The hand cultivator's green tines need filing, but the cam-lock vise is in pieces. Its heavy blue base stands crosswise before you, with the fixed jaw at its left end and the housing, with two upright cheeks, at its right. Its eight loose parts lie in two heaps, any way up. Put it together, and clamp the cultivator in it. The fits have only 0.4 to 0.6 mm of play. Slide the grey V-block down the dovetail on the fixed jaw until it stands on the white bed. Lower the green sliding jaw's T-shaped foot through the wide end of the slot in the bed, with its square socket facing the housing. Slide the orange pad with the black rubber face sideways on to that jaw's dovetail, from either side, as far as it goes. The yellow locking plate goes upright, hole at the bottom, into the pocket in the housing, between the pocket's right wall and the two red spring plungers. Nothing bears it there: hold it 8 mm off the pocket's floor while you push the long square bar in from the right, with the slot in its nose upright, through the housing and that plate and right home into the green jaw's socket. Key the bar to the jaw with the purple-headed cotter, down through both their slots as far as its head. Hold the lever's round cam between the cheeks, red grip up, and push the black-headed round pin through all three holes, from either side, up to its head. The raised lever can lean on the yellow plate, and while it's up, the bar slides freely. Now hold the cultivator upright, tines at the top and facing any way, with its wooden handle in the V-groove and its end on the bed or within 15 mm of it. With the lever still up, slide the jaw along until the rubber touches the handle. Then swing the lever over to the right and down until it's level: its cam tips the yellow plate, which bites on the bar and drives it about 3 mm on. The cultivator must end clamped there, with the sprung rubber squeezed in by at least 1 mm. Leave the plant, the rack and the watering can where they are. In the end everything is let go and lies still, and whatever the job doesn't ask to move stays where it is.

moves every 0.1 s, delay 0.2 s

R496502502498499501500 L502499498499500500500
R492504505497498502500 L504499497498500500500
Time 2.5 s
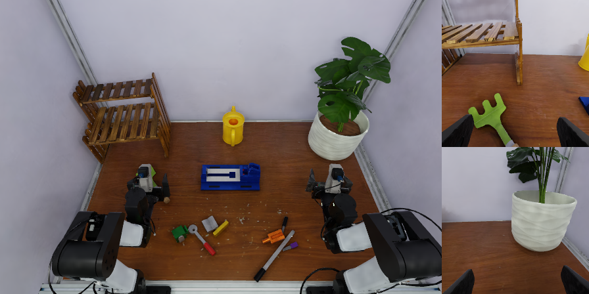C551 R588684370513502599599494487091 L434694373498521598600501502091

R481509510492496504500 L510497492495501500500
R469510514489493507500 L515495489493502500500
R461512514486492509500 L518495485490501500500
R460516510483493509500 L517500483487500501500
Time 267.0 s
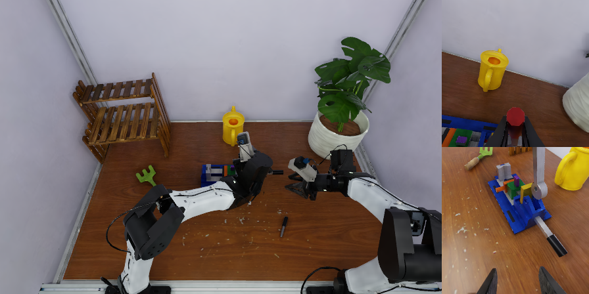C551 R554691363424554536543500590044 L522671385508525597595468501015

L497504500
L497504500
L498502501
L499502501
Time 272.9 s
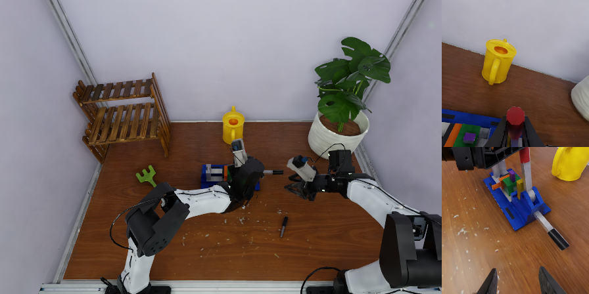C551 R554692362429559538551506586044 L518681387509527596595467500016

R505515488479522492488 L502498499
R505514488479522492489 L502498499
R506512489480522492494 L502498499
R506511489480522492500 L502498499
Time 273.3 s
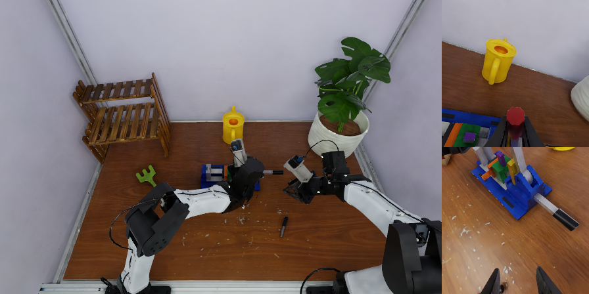C551 R554695359439570537565518574036 L518681387509528596594467500016

R506508491482522492500 L502498499
R506505493483522491500 L502498499
R506505493483522491500 L502498499
R506506492482522491500 L502498500
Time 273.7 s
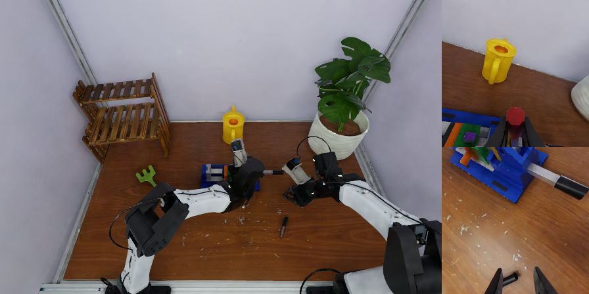C551 R554699354451581531579526556033 L518681387509528596595467500016

R506509491481522491500 L501498500
R506511490480522491500
R506511489480522491500
R506510489481522491500
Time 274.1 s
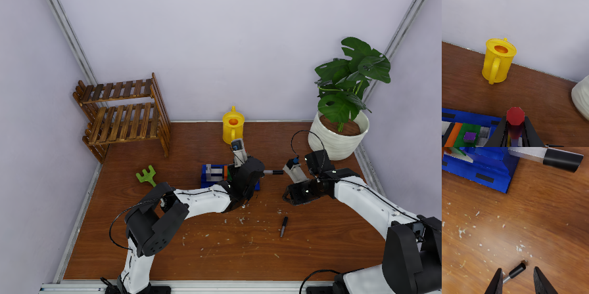C551 R554701352462589525589528535033 L518681387509528595595468501016

R506510488481521490500
R505510488481521490500
R505509488481521490500
R506509487481521490500
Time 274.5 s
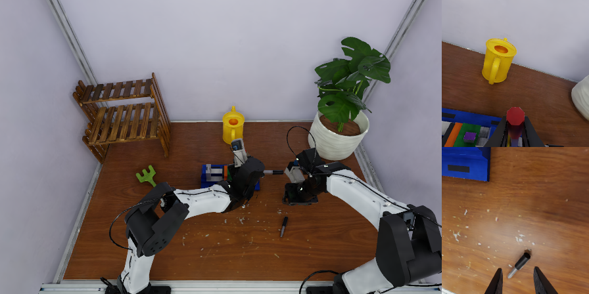C551 R555704349473596512596526509033 L518681387509528595595468501016

R506508486481521490500
R506508485481520490500
R505508485481519490500
R505507485482517491500
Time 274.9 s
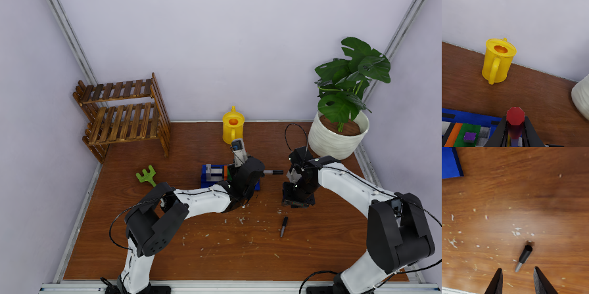C551 R555706347479598502597521488033 L518681387509528595595468500016

R505506487485514492500
R505505487486513492500
R504505487485513492500
R504504488487511492500
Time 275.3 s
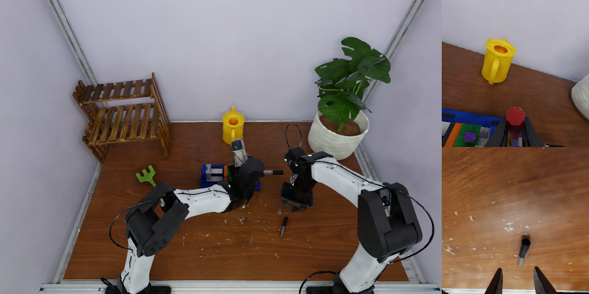C551 R555709343484598488594512469033 L518681387509528595595468500016

R504503489489509493500
R503501490492506494500
R503500492494503495500
R502500493495501496500
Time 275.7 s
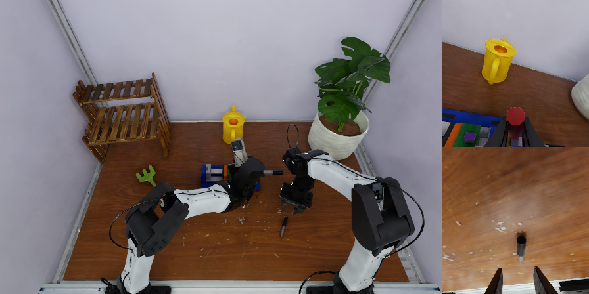C551 R556710342486597482591505459033 L518681387509528595595468500016

R503501494496500497500
R503501494496500497500
R502501495497499497500
R502500496
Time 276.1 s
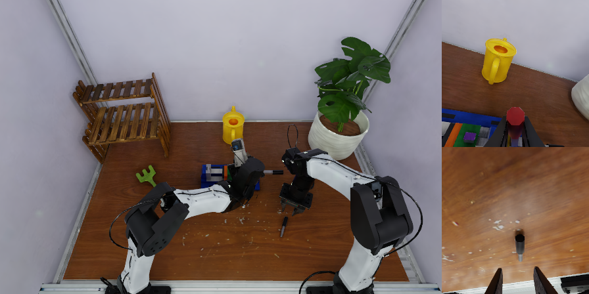C551 R556710341487597479590503457033 L518681387509528595595468500016

R501500498
R502500500
hold
hold
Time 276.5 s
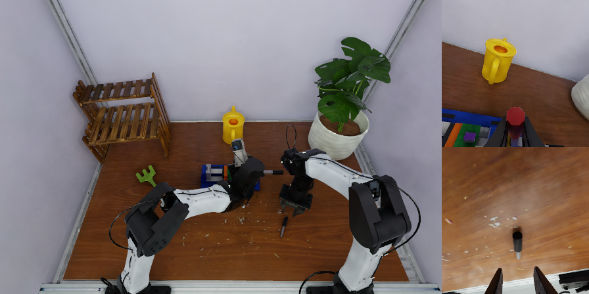C551 R556710340488597477591501458033 L518681387509528595595468500016

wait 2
R500505500
R499509499500498500500
R499517498501497500500
R498522497501496500500
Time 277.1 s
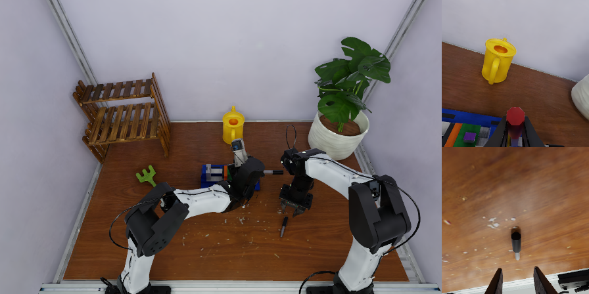C551 R556710340489597477591500458033 L518681387509528595595468500016

R498523496501496501500
R498517499501496501500
R498514500502497501500
R498513500502498501500
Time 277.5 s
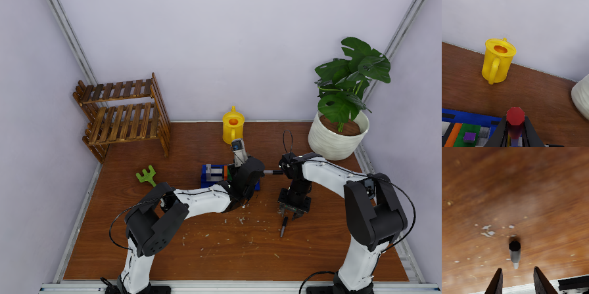C551 R556715339491596475591499459033 L518681387510528595595468500016

R498514498
R498514498
R499512499
R499511499
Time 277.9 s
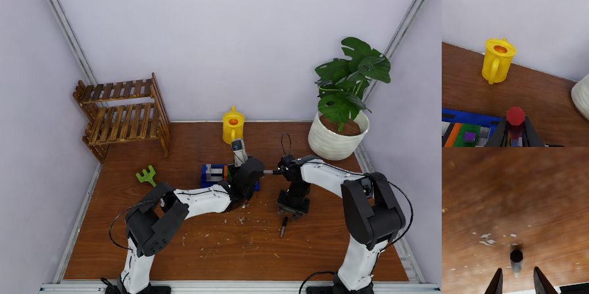C551 R555718339491597476592499460033 L518681387510528595595468500016

R499511498
R499510498
R499508498
R499506499
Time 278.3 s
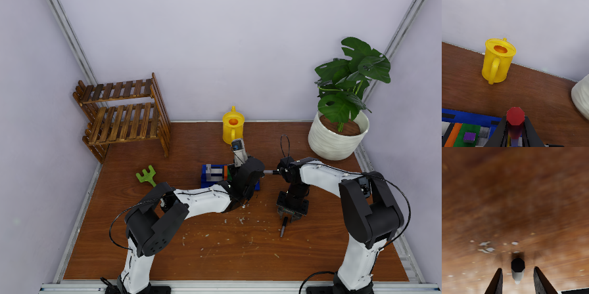C551 R555720339490597476592499461033 L518681387510528595595468500016

R499505498
R500505498
R500504498
R500502499
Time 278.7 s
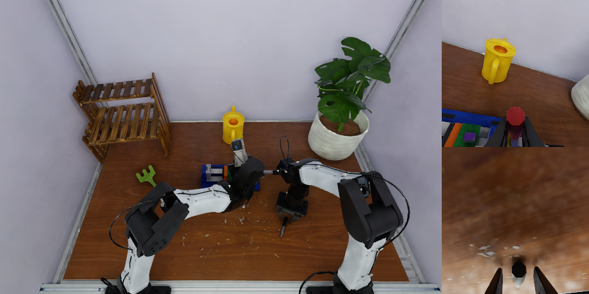C551 R555721338490597477592500461033 L518681387510528595595468500016

hold
hold
hold
R499500500500499501467
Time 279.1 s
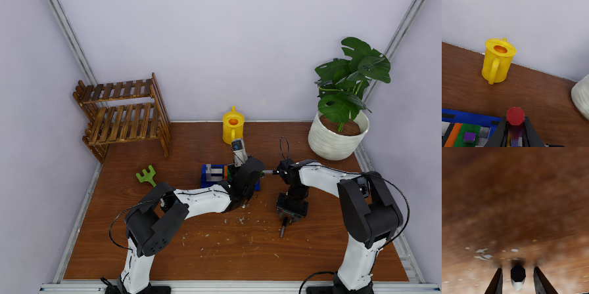C551 R555721338490597477592500461033 L518681387510528595595468500016

R499500500500499501467
R499500501501499501488
R500500500501500500489
R500500500500500500489
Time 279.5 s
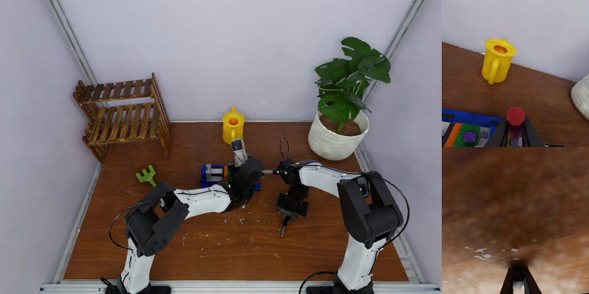C551 R555721338490597476592500462012 L518681387510528595595468500016

R499500500500500500489
R499493500
R500485500
R500478500
R500471500
R499472501
R499477501
R500484499
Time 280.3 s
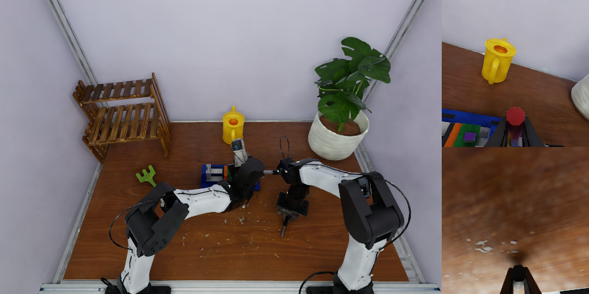C551 R555718339490597477592500462012 L518681387510528595595468500016

R501487499
R500488500
R500488501
R500489501
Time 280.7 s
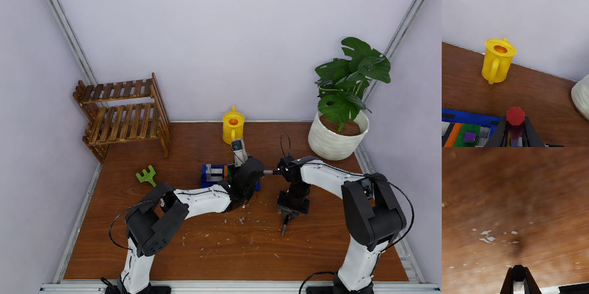C551 R555717338491597476593499462012 L518681387510528595595468500016

R500492501
R500496500
hold
hold
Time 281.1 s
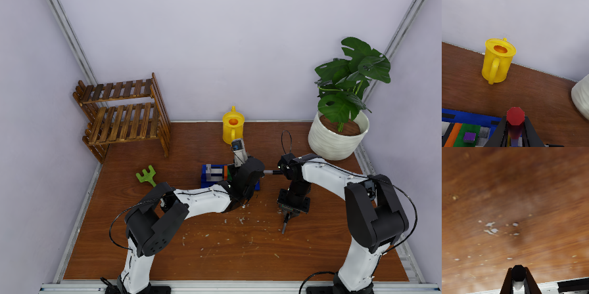C551 R555714338490597477593500462012 L518681387510528595595468500016

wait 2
R503497501502499502490
R506494500502497503490
R513485499505492506490
R520479497506488508490
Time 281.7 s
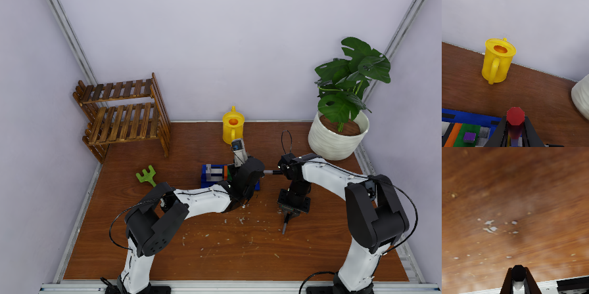C551 R555713338490597477593500463013 L518681387510528595595468500016

R523478494508484510490
R521480491508481512490
R511490492509478512490
R502497497510477513490
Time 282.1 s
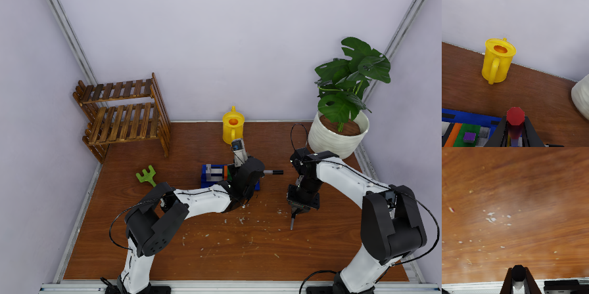C551 R562705340484598487596512475012 L518681387510528595595468500016

R493505502511476513490
R488508509513477513490
R486508514516478513490
R486507516518478513490
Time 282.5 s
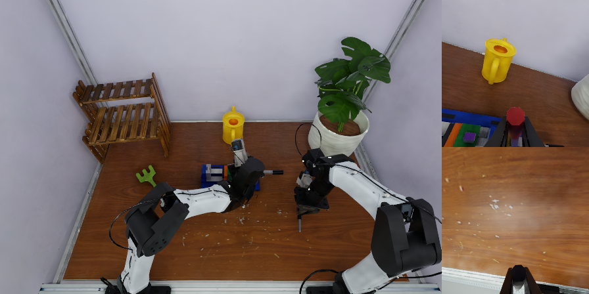C551 R562704338477597491597523498013 L518681387510528595595468500016

R486505517519478513490
R486504518519478513490
R485503518520479513490
R485502518520479512490
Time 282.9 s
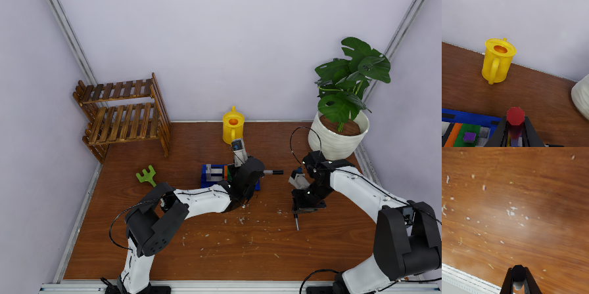C551 R560705341470595498593530519013 L518681387510528595595468500016

R485501517521479512490
R485499518522479512490
R486499517522479511490
R486498516522479510490
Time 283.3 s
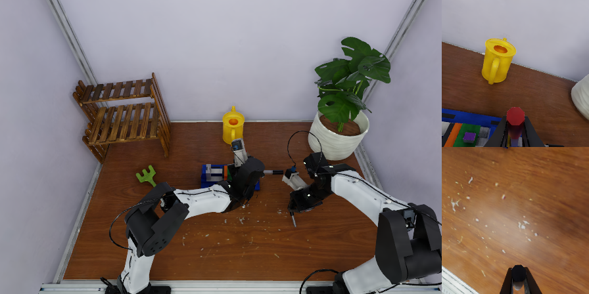C551 R556706344460591507583533545013 L518681387510528595595468500016

R486496516523479510490
R486496516523479510490
R486495515524479510490
R487494515524479509490
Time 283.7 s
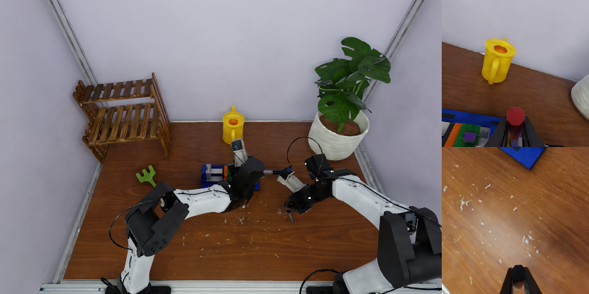C551 R553705346453587513572529563013 L518681387510528595595468500016

R487493514525479509490
R487491514526479508490
R487491513526480508490
R487490512526480508490
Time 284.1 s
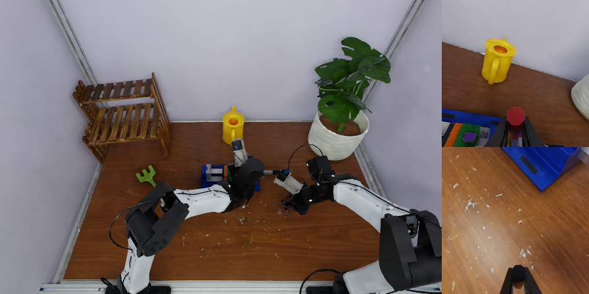C551 R550705349445581520554517582013 L518681387510528595595468500016

R487490511526480507490
R488489511527480507490
R488488510527481507490
R489488509527481506490
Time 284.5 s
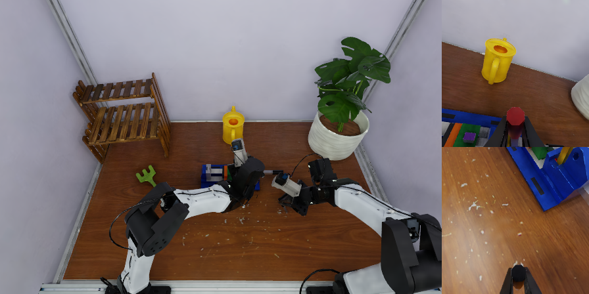C551 R548703351438574525538500593013 L518681387510528595595468500016

R489487508528481506490
R489486508528481506490
R489486507528481505490
R490485506528482505490
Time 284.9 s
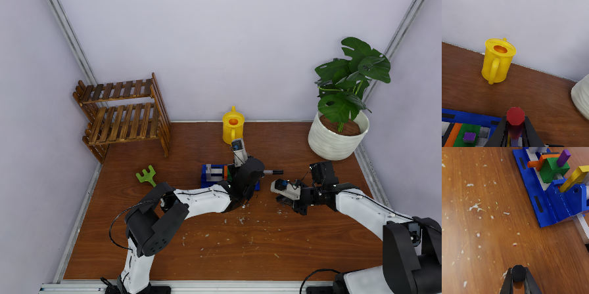C551 R545701351432567529522480596013 L518681387510528595595468500016

R490485505529482505490
R491485503529482505490
R491485503529482504490
R491484502529483504490
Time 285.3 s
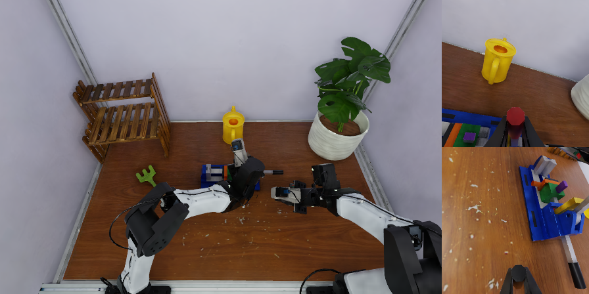C551 R543699352426559532507459591013 L518681387510528595595468500016

R492484501529483503490
R492483500530483503490
R491486502530484503490
R490488503530484503490
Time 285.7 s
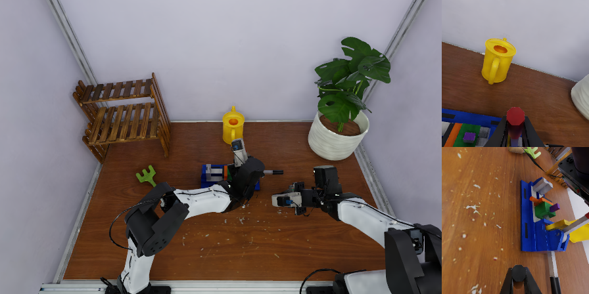C551 R542696351422553533495441581013 L518681387510528595595468500016

R486494508530485502490
R483499512530485502490
R479506514530485501490
R475507513530485501490
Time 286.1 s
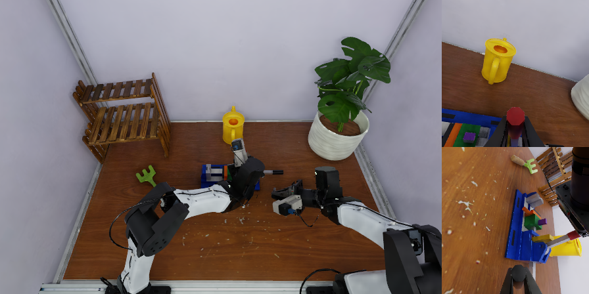C551 R539694353418545535485423562013 L518681387510528595595468500016

R474505511532486502490
R476503510532487502490
R482499507526490503490
R484496506525491503490
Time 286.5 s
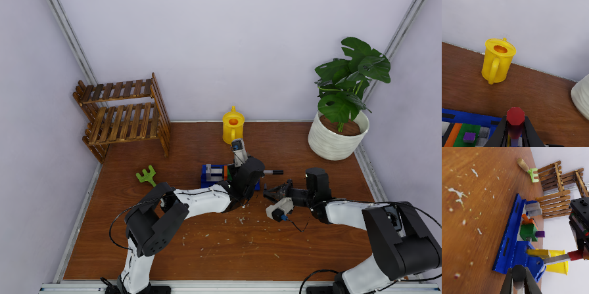C551 R533700356414539534476412541013 L518681387510528595595468500016

R486495503523492503490
R486499500521492503490
R489500499516493503490
R490498500515494503490
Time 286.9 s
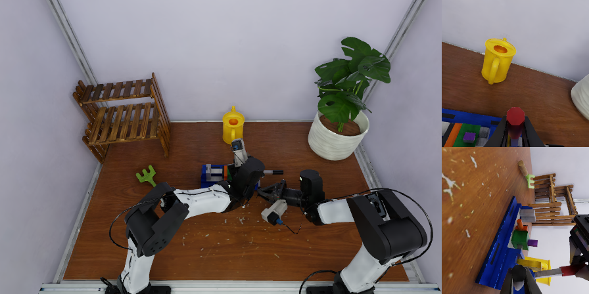C551 R528702358412532534473406520013 L518681387510528595595468500016

R491497501514494503490
R490498500514494503490
R492498502512495502490
R494495503510496503490
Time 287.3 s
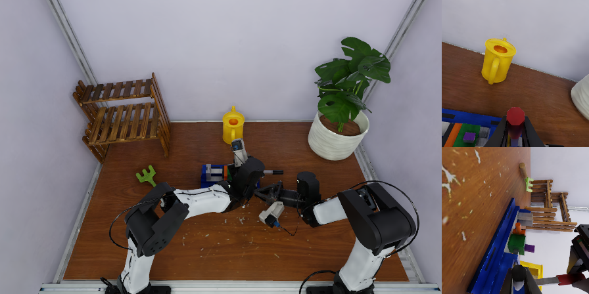C551 R526703359410529534473404510013 L518681387510528595595468500016

R495493503508496503490
R496493502507497503490
R497495500506497503490
R497496499505497502490
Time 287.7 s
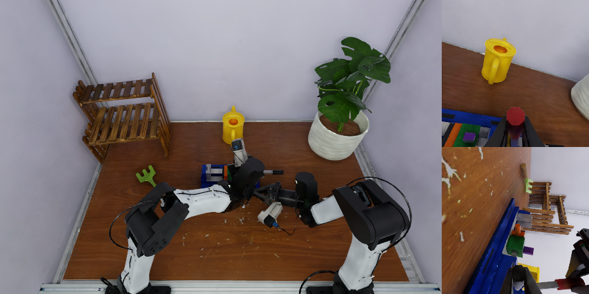C551 R525704360410528534473404505013 L518681387510528595595468500016

R497496499504497502490
R498496499504498502490
R498496500503498502490
R499497500
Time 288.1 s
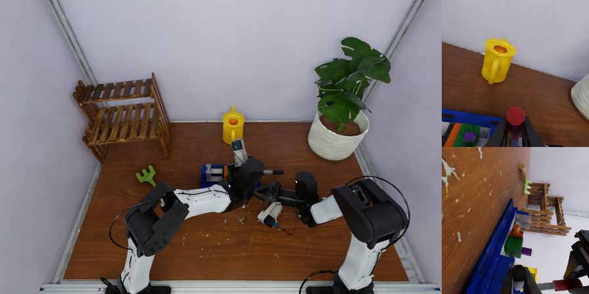C551 R524703360409526533474404502013 L518681387510528595595468500016

hold
hold
hold
hold
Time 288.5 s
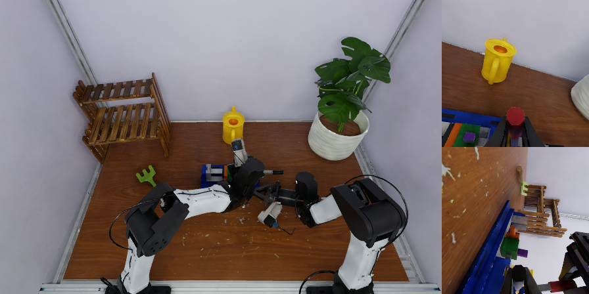C551 R524702360408524532475403500013 L518681387510528595595468500016

hold
R501501502
R501501504
R501501507
R500502509
R500504507
R501505506
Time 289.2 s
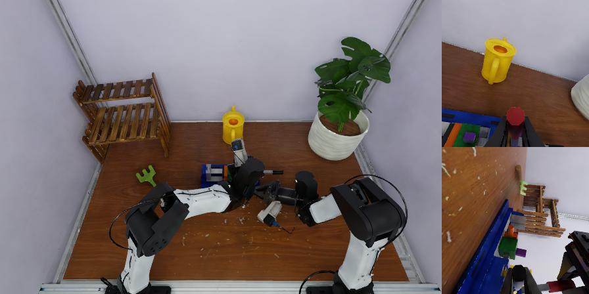C551 R524702361408523532475403499013 L518681387510528595595468500016

R501505505
R502505504
R502504502
R503505500
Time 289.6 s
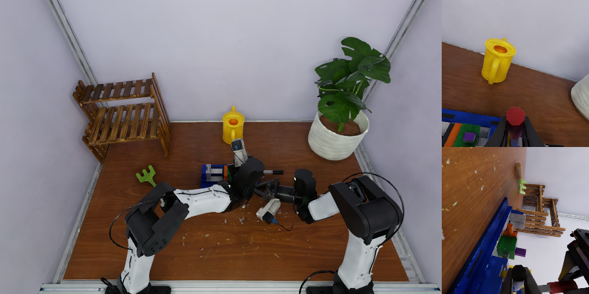C551 R523701363408523532476403498013 L518681387510528595595468500016

R502505500
R502505500
R502505500
R502504500
R502503500
hold
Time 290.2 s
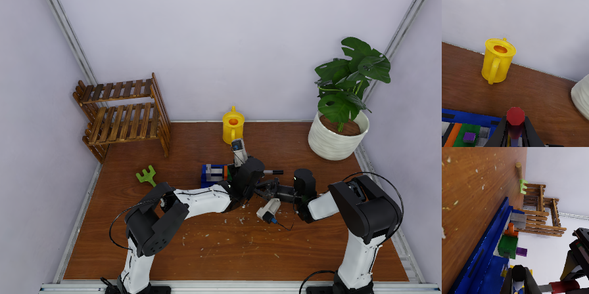C551 R523702363408524532475403500013 L518681387510528595595468500016

hold
hold
hold
hold
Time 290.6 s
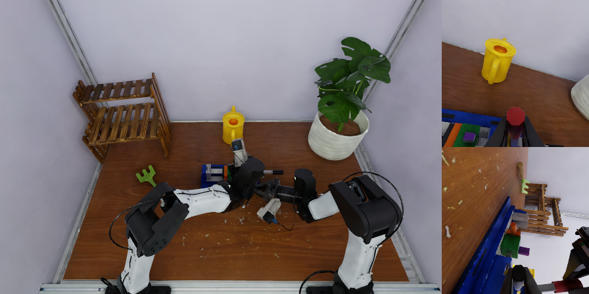C551 R524703363408524532475403500013 L518681387510528595595468500016

R500499501 L501500500
hold
R500499503 L502500500
R500500503 L502500500
R501500504 L502500501
R501500504 L502500501
R501500504 L502500501
R501500504 L502500501
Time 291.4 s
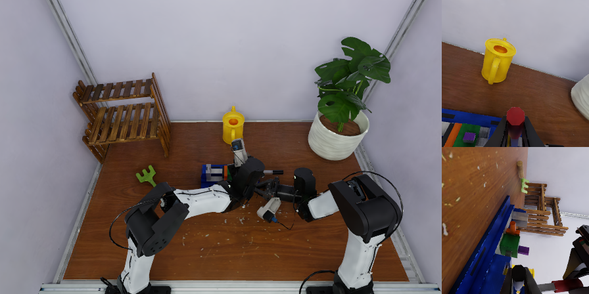C551 R524703364408524532475403500013 L518681387510528595595468500016

R501501503 L502500501
R501501503 L502500501
R500501503 L502500501
R500500503
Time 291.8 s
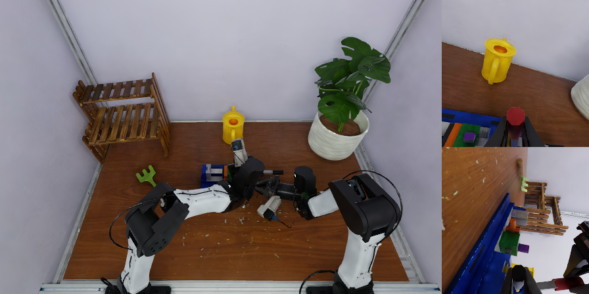C551 R524703365408524532475403500013 L518681387509528595595468500016

R500500503
R500500503
R500501502
R500501502
